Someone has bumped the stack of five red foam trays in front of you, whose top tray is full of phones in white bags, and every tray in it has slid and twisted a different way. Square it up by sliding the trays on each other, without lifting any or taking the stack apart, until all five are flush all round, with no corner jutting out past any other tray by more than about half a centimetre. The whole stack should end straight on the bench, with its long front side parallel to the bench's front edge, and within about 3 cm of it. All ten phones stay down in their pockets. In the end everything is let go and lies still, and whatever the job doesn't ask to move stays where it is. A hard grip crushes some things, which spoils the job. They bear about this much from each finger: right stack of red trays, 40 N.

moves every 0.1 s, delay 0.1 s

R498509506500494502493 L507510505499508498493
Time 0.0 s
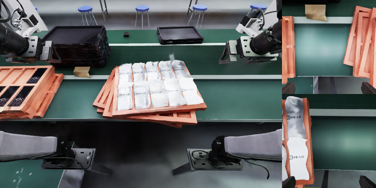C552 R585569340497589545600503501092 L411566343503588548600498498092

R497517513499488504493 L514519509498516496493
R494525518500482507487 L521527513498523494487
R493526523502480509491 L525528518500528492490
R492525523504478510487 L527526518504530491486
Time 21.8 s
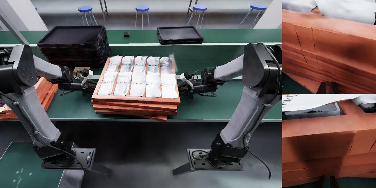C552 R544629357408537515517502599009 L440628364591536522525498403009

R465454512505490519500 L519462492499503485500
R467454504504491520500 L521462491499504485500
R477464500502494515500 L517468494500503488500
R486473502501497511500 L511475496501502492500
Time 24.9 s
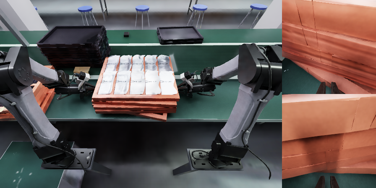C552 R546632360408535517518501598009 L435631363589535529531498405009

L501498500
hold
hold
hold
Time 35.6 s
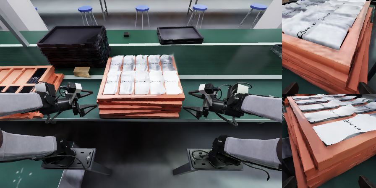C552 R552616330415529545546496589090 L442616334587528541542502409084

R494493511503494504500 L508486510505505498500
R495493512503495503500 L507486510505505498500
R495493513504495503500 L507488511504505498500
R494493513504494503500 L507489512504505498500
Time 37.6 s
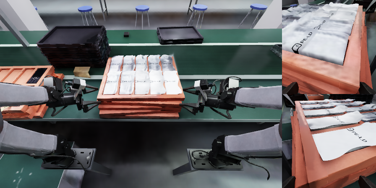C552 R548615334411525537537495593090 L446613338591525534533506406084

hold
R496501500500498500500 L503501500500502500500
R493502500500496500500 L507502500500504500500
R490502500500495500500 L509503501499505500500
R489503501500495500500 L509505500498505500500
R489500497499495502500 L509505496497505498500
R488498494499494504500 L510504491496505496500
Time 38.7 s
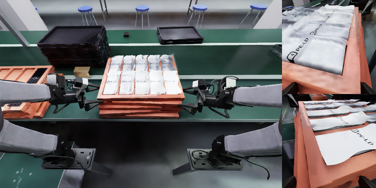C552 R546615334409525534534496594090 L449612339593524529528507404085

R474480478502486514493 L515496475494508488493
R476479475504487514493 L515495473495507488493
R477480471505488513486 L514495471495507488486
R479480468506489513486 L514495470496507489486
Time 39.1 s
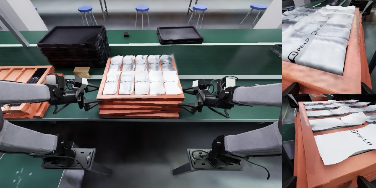C552 R545615334409524533533496594081 L448612338592524531530506405079

R479480469506489513486 L515495471496508489486
R479480473505489513486 L518495472496509489486
R480480475504489514486 L519496473495509489486
R480480477503489514486 L519496474495509489486
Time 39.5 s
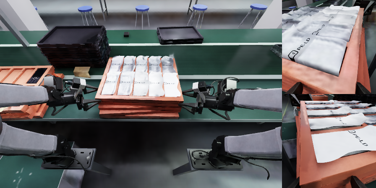C552 R545615332409525534534493594067 L447612337592524532532507405071

R480480477503488514493 L519496474495510488486
R480480477503488514493 L520496474496510488493
R480480478503488514493 L519496474496510488493
R480481478503488514490 L519496475496510488493
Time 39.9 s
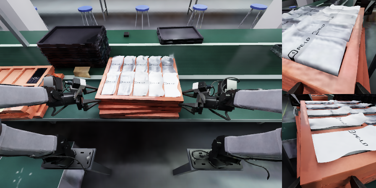C552 R545615331409525534534493594066 L447612337591524533532507406070

R480480478503488514490 L519496474496510488490
R480480477503488514490 L520496474496511488490
R480480478503488514490 L519496475496510488490
R481480478503488514490 L519496475496510489490
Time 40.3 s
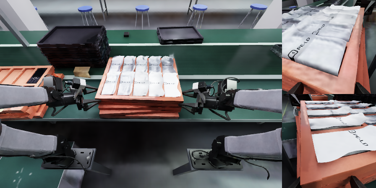C552 R545615331409525534534493594066 L447612337591524533532507406070

R480480478503488514490 L519496474496510488490
R480480478503488515490 L520496474496511488490
R486486482503492510490 L513499479497507492490
R493492486503496506490 L506503484499503495490
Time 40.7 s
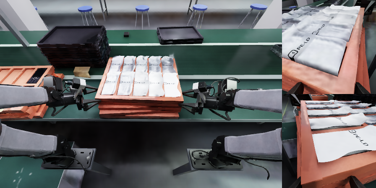C552 R545615331409525534534493594064 L447612337591524533532507406069

R500498489503500502490 L498506489500500499490
R506503493503504498486 L491509494501496502486
R506504494502505498500 L492509494500496502505
R506504495500505499504 L493509494499496502509
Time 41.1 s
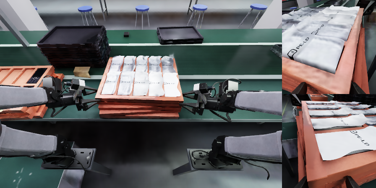C552 R546614330410524536535491593048 L447612336591523534533508406060

R503504496498503500527 L496510493497497502526
R500505497495502501523 L499511493496498501519
R499511497494501501517 L500518489495498501513
R500516498494502501508 L499523486494497500500
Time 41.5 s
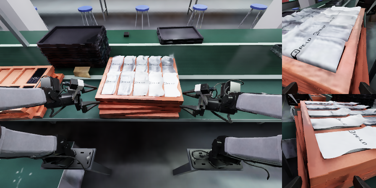C552 R547614330411524538537491593078 L446611336591523535534509406087

R502519499495502501505 L499525485494496500500
R502520499495502501500 L497522488496496501500
R501518499496502501500 L496519491497496501500
R501514498497502500500 L496516494498496501500
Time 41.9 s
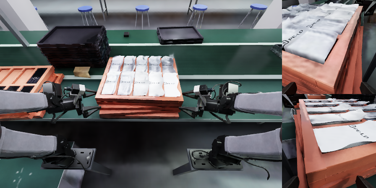C552 R547618330411524537537493593082 L447616333591523535535505407089

R499512500497500500500 L499516497498498501500
R497511502497499500500 L501515500497500501500
R496511504496498500500 L502514502496501501500
R496507504 L502514501495501501500
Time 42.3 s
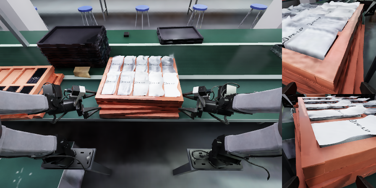C552 R546620331410524537537495593082 L447618333591523536535506407089

R497505503 L501510501497500501500
R499503503 L499508502
R500503503 L499508502
R500503502 L499509500497499502500
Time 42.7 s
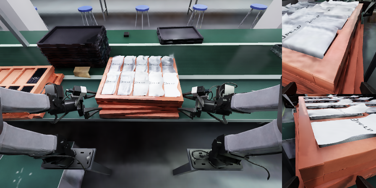C552 R546621331410524536536495593082 L447618333591523535534506406089

R500503502 L499509499497499501500
R500503502 L499508499497499501500
R500503501 L499507499
R501502501 L499505499
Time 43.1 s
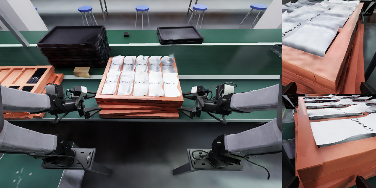C552 R546621331410524535536497593082 L447619333591524534535504406089

R501502501 L500504499
R501502501 L500502499
R501502500 L500502498
L501502498
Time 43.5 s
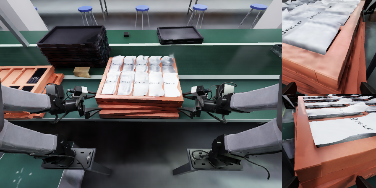C552 R546621332410525536536496593082 L447620334590525535535505406089

L501502498
L500501498
hold
hold
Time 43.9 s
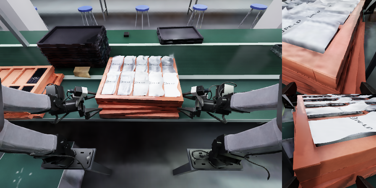C552 R546621332410525536536496593082 L447620333590525535535504406089

hold
R497500501501498500500 L503500501500502500500
R494501503501496500500 L505500503500504500500
R492501504501495500500 L507500504500505500500
R492501504501495500500 L507497507502505501500
R492498498501495502500 L507493503502505499500
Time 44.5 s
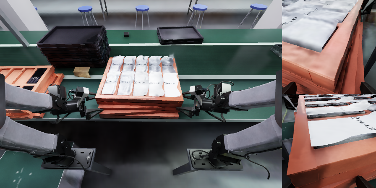C552 R545622332409525533533498594082 L448622333591525532533501406089

R490496494500494504500 L510492497501506496500
R487494490499493506500 L514487493501508493500
R485493487498492507500 L517484489501510491500
R482491483497491509500 L521480486502512488500
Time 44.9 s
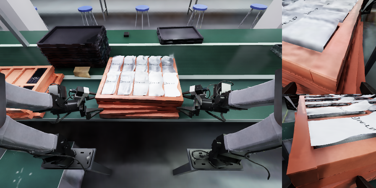C552 R545622333409525532533498594082 L448622333591525532533501406089

R480489479497490511500 L524476483502514485500
R481488477497491512493 L522475480503513485493
R481487475498491512493 L520474477504512485493
R482487473498491512486 L518474474505511485486
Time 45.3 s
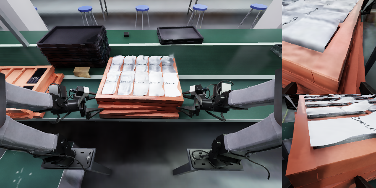C552 R545622333409525532533497594081 L448622334591526532533501406084

R482487471498492512493 L518474470506510485486
R482487471498492513486 L518474470505511485486
R481487472498491513486 L519474472504512484486
R481487474498491513486 L520474475503513483486
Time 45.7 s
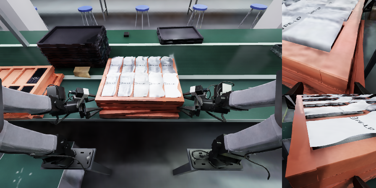C552 R545622332409525533534497594071 L448622332590526534534505406066

R480487475498491512486 L520474477503512483486
R479487475498490513486 L520474478502512483486
R479487474498490513493 L520473478502512483486
R479487475498490512493 L520474479502512483488
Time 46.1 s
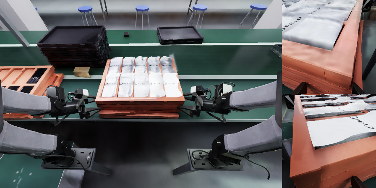C552 R545622332409525534534497594068 L447622331590526534535504406059

R479487475498490512493 L520474480503512484493
R479487475498490513490 L520474480503512483493
R479487475498490513490 L520473479502513483493
R479487475498490513490 L520474480503513484490
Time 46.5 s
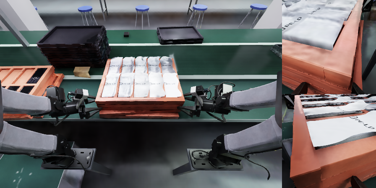C552 R545622332409525534534497594068 L447622331590526535535504406059

R479487475498490512490 L520474480503513484490
R486490480499494509490 L513479485503509488490
R492494485501497505490 L506485489503504492490
R499497489502501502490 L499490493504500497490
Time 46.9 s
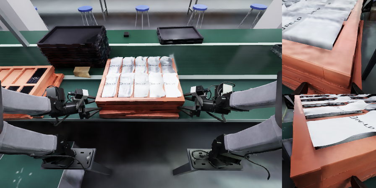C552 R546622331410525534535497594065 L447622331590525535535504406055

R505500494503504499486 L493496498504497501493
R506500494503504499506 L493495499504496501508
R505499495502504500510 L493496499502497500511
R502500495501502500527 L497495499501498500525
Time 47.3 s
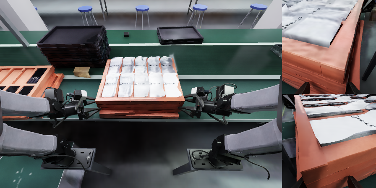C552 R547622331410525537537496593066 L446621330589525538538505407059

R498500494500501501519 L501496499500500499519
R499506495500501501505 L502502495500500499523
R500511496500501500495 L501507492500499499513
R502514496 L501510491500498499507
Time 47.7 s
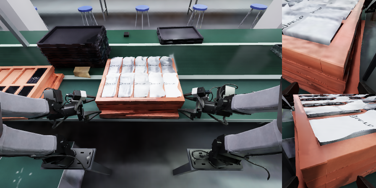C552 R547622330411525537537496593081 L446623328589525538538503408089

R501515496 L500509494
R501514495500502500500 L498507498
R501511496 L497504500
R500509498501500500500 L499502504503500500500
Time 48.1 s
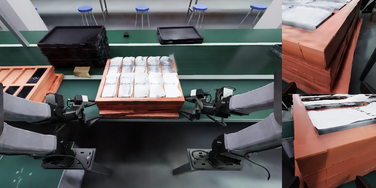C552 R546626330411526537537497593081 L447626326589526538539501408089

R498507502 L501501506503502500500
R497506503500498501500 L503502508503503500500
R498503504 L503500507503503500500
R498501503 L502497508504503501500
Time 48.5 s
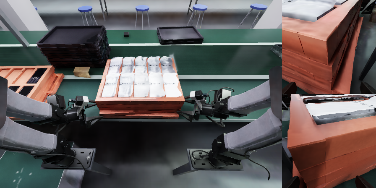C552 R546628331410526536537499593081 L447628326590526536538500407089

R498499502 L500495507504501501500
R498498501 L499494508504501501500
R498498501 L499494507504501501500
R499499500 L499494507504501501500
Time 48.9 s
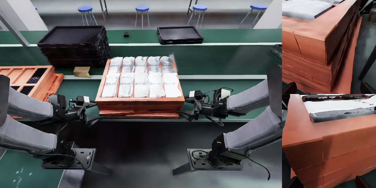C552 R546628331410526536537497593081 L447628326590526536537501407089

L499495506503501501500
L500497503
L500498501
hold
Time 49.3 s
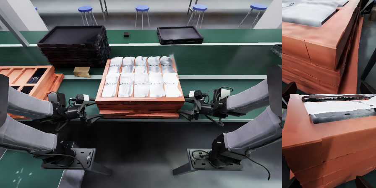C552 R546628332410525536537496593081 L447627328590525536537503407089

hold
hold
hold
hold
hold
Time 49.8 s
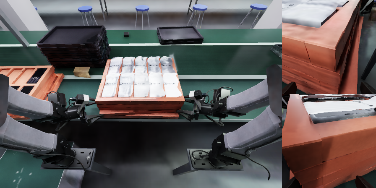C552 R546628332410525536537496593081 L447627328590525536536504407089

hold
hold
hold
R496499501500498500500 L503501501499502499500
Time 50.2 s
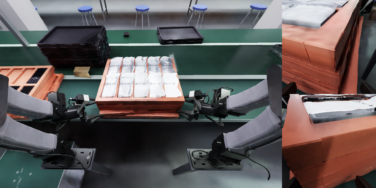C552 R546628332410525536537496593081 L447627328590525536536504407089

R494499503500496500500 L506501502500503499500
R492499505500495500500 L507501503500505499500
R493498508501495500500 L507503503499505499500
R492495504501495502500 L507501499498504497500
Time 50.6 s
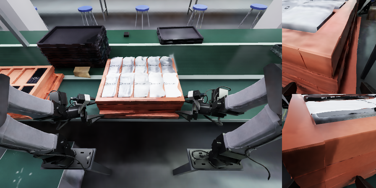C552 R545629331409525533534498594080 L448627329591525533533504406089

R490494498500494503500 L509498494497505495500
R486491494500492505500 L512495489498506493500
R483489490499490507500 L515492485497507490500
R480486486499489509500 L517488481497509488500
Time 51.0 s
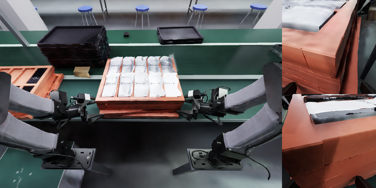C552 R545629332409525533534499594080 L448627329591525533533504406089

R477484482498487512500 L519485478497510485500
R477483481499488512493 L519484475498510485493
R478482480500488512493 L518483473499509485493
R478482478500488512486 L517483471500508485486
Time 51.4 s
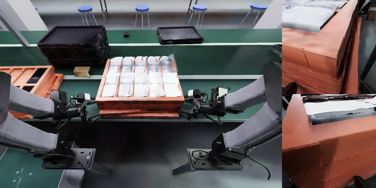C552 R545629332409525533534499594075 L448627329591526534534504406084

R478482476501488513486 L517483468500508484486
R478482474500489513486 L517483467500508483486
R478482473500489513486 L517483467501509483486
R479482473500489513486 L518483469500510483486
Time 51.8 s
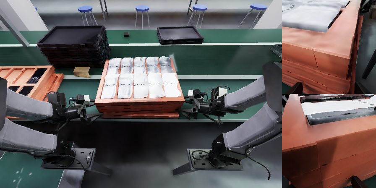C552 R545629332409525533534499594068 L447627327589526537537506407068

R479482475500489512486 L518484471500510484486
R478482475500489513486 L519483473500510483486
R478482475500489513486 L520483473499511483486
R478482475500489512493 L519483474499510483493
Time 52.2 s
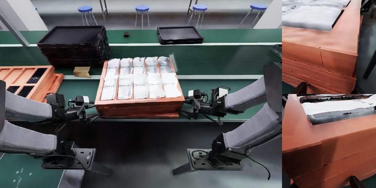C552 R545629332409524533534499594065 L447627326589526538537507407059

R479482476500489512493 L519483475499511483486
R478482475500489512493 L519483475499511483493
R478482475500488513490 L520483474499511483493
R478482475500489512490 L519483475499511483493
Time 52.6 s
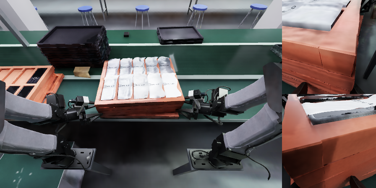C552 R545629332409524533534499594065 L447627326589526538537507407059

R479482476500489512490 L519483475499511484490
R478482476500489512490 L519483475499511483490
R478482475500488513490 L520483474499511483490
R485486481501492509490 L513488479500507487490
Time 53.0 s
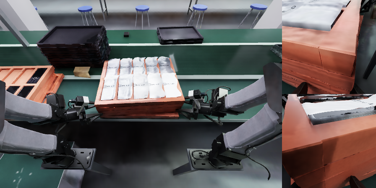C552 R545629332409524533534499594064 L447627326589526538537507407059

R492491486502496505490 L507493483501503492490
R499495491503500501490 L500498487501499496490
R506498496504504497490 L494503493501495500487
R506498497504504497508 L494503494500494499504
R506498499504503497512 L494503494499494499508
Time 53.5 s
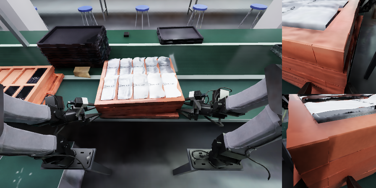C552 R545628330409524535535498593060 L446626325588525540540508408048

R503499499502502498526 L498503495498497499526
R502499500501501498519 L501503496497499498519
R502504495501502498514 L502510498496500498520
R502509491501503498505 L500514500495499498511
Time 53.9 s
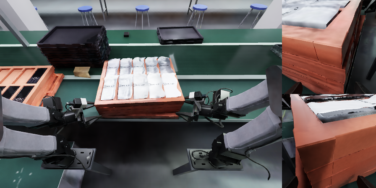C552 R545629329410524535536499593087 L446626325587525542541508409078

R502512488501504498500 L500517501496499498506
R504511491502504497500 L499515503
R505509495502504497500 L499513503
R505509497502504497500 L500511501
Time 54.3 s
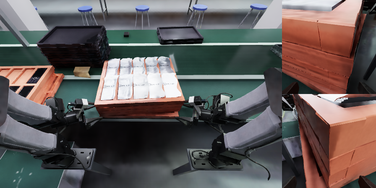C552 R545631325410524537538499593090 L445631326587525541541505409083

R505508497502503497500 L500508500
R503507501502501497500 L502507500498501500500
R501506506502499497500 L505507501498502499500
R499506508502498497500 L506508503498503499500
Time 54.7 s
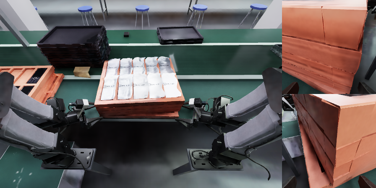C552 R545633324411525537539501592090 L446632326588525540540505409083

R500504510504498497500 L503507505499502500500
R501502510505499496500 L500504506
R502501508504500497500 L499502505
R502500507503500497500 L499503503
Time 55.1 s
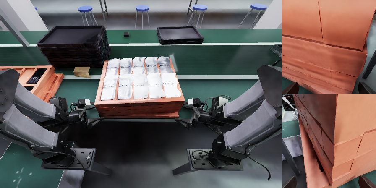C552 R544634325410524536537499593090 L447633327589525538538505408083

R502501506502500497500 L500503502
R502501505502500497500 L500503502
R502501504 L500503501
R501502502 L499503500
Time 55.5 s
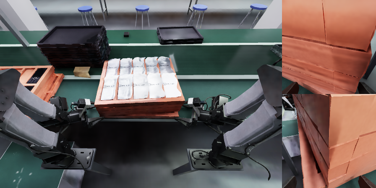C552 R545634326410524536537498593090 L447633328589525538538505408083

R501502501 L500502499
R501502501 L500501498
hold
L500501498
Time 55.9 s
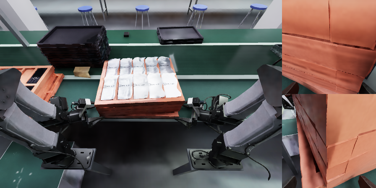C552 R545634326411526537537497593090 L446633328589526538538505408083

L500501498
L500501498
L500501498
L500501498
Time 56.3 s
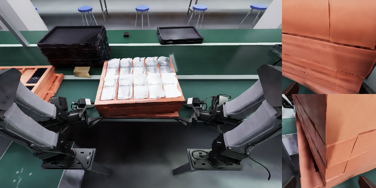C552 R545635326411526537537496593090 L446633328589526538538505408083

L500501498
R497499502500498500500 L503501500499503500500
R494499503500496501500 L506501502499505500500
R493500504499495501500 L507501505499506500500
R492501502498495501500 L508499508501506500500
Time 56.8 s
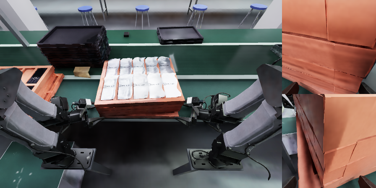C552 R544634328410526534534494594090 L448634328590526535536503407083

R491500495496496503500 L507497502500505498500
R489498488494495506500 L508495496499505496500
R485495484494493508500 L511493492498506493500
R482491480494491511500 L514491488497507491500
R478487476494489514500 L516489484496508489500
R475483472494487517500 L518487480496510487500
R477482470495487517493 L517486483498509488493
R478481468496488517493 L516484487500509488493
